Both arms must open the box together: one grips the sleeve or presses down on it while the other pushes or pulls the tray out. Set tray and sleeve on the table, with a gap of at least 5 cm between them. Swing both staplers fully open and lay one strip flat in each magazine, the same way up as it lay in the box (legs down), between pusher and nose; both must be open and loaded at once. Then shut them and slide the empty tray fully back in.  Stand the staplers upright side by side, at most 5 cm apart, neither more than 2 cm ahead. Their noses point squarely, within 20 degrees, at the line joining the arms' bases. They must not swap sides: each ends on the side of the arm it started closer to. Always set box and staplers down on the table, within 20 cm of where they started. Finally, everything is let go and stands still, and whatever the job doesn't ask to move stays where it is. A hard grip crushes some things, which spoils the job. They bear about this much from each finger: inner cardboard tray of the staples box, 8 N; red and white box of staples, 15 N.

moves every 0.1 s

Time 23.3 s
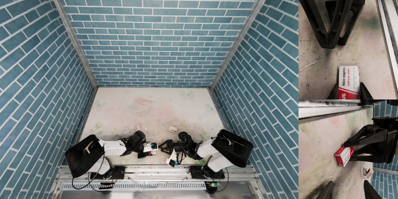C551 R524712318410544506457411513046 L511718314570572499499499400031

R492497484513487506500
R494494491509491506500
R497494495505495504500
R499497495502496502500
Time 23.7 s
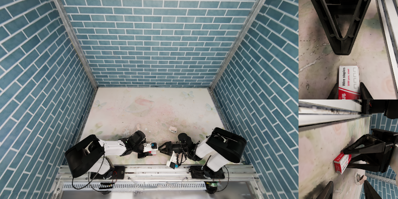C551 R523711316408540503460408502046 L511718314570572499499499400031

R500499495501497501500
R500499495
R500499496
R500500497
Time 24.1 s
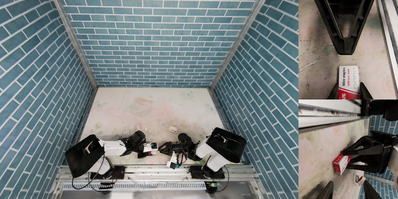C551 R522711316408539501461408500046 L511718314570572499499499400031

R500500498
hold
hold
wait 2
R498501499
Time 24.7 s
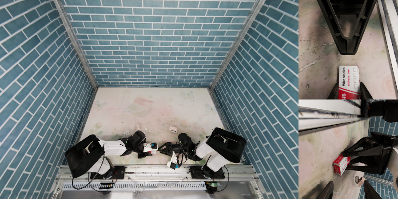C551 R522711315408539500461408500046 L511718314570572499499499400031

R495502499
R493503499
R494504502
R493503505499503500500
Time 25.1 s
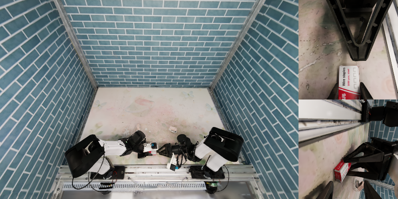C551 R521712313408539498461408499046 L511718314570572499499499400031

R491502507500504500500
R489502507500504500500
R490500508500504501500
R491500509500504501500
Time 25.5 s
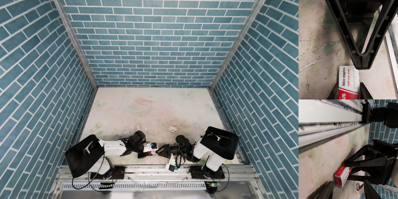C551 R519713312408539497461408499046 L511718314570572499499499400031

R491500510500505501500
R489499509500504501500
R488499509500504501500
R488498509500504500500
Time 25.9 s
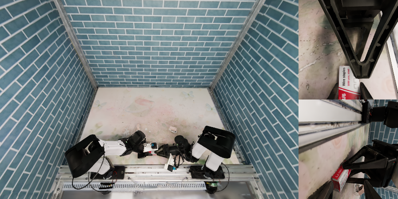C551 R517713312408539497461408499046 L511718314570572499499499400031

R488499509500504500500
R490500509500504500500
R490501508499504499500
R488500509499504500500
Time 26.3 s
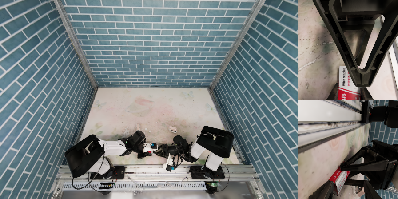C551 R516713312408539497461408499046 L511718314569572499499499400031

R489499509500504500500
R488499509500504500500
R487498509500504501500
R488498509500503501500 L502499500
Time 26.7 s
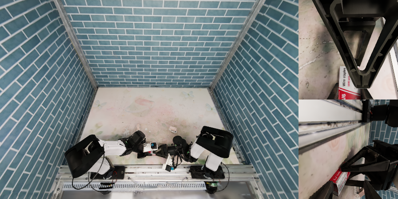C551 R515714312408540498460408500046 L511718314569572499500499400031

R500500500500500500500 L502499500
L502498500
L502499500
L502499500
L502499500
R502499500 L502499500
R504499500 L502499500
R505498503500501500500 L502499500
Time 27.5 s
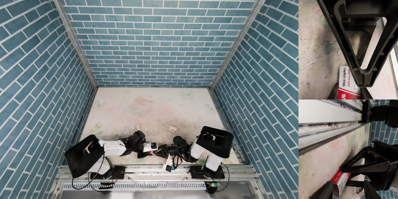C551 R516714312408539498461408500046 L511718314569572499500499400031

R505498506500502500500
R505497508500503500500
R504498508
R503500506 L498502499
